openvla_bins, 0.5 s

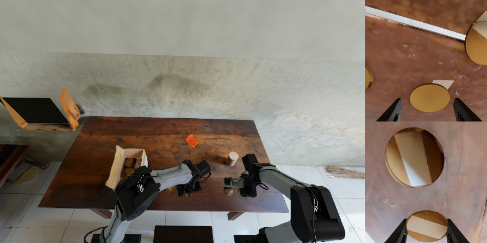R 318 363 826, -3 67 74, 19 -72 66, 48. L 28 362 817, -2 67 75, 97 -16 17, 66. Camera 867, 3 -67 -74

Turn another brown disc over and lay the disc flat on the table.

128 128 128 128 128 128 112 128 128 128 128 128 128 179
